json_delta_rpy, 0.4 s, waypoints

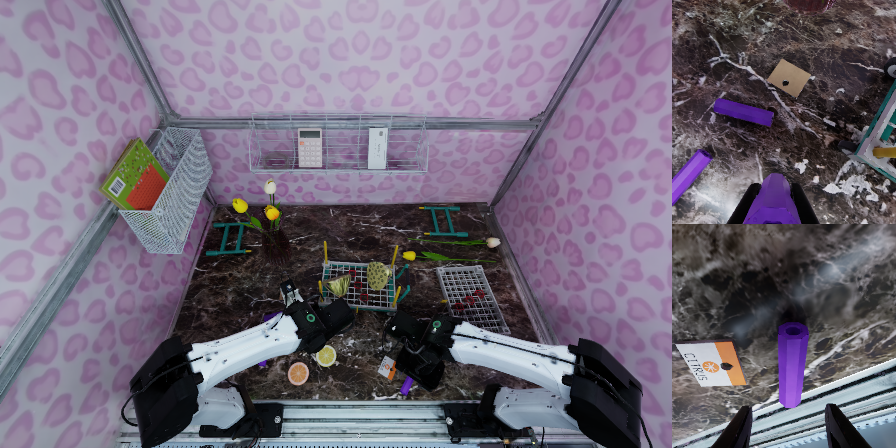R 90 -125 53, -14 11 -98, -57 -82 -1, 46. L 222 174 122, 56 32 -76, 48 -88 -2, 19. Camera -81 59 886, 63 1 -77, 0 -100 -1

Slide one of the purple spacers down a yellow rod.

{"left": {"position": {"x": 67.0, "y": -21.3, "z": 98.9}, "rotation": {"roll": 5.8, "pitch": 7.0, "yaw": -7.1}, "grip": 0.00}}
